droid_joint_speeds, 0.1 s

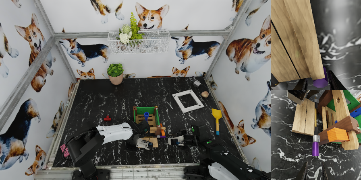R joints 15 49 10 -7 -39 -72, 182 -148 64, 35 74 -57, 86 -1 52, 26. L joints -55 97 54 -46 0 45, 154 79 19, 0 0 -100, -98 19 0, 36. Camera -130 61 891, 64 -1 -76, -3 -100 -1

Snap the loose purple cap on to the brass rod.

[0.00, 0.00, 0.00, 0.00, 0.00, 0.00, 0.73, 0.00, -0.01, 0.00, -0.01, 0.00, 0.00, 0.62]
